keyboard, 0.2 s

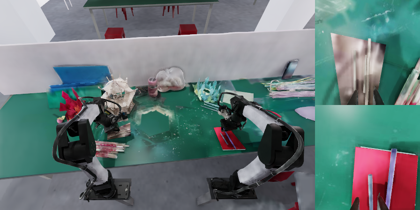R 391 757 421, -7 99 10, 97 4 24, 19. L -250 759 431, 36 93 9, 33 -4 -94, 15. Camera 825, -1 78 63, 100 1 0

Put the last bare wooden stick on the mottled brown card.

R> s1 L> r4
